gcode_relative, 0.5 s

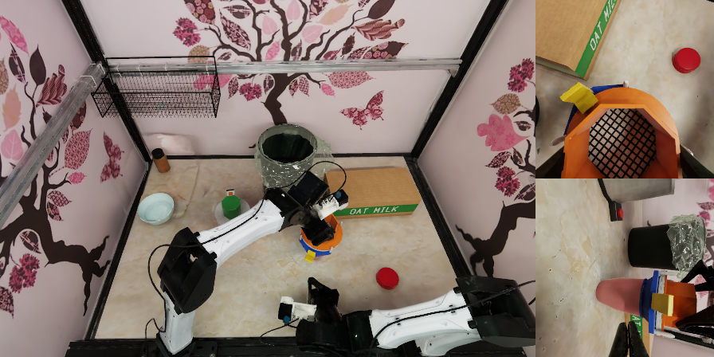R 156 -57 124, 91 21 -36, 38 -3 93, 0. L 299 -100 180, 22 -56 -80, -93 -37 0, 80. Camera -132 62 905, 65 0 -76, -2 -100 -1

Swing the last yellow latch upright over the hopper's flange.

T1 G91 G1 X-0.5 Y0.4 Z0.6 A-0.1 B0.1 C0.1 S0.0
T2 G91 G1 X0.0 Y0.0 Z0.0 A0.0 B0.0 C0.0 S37.8
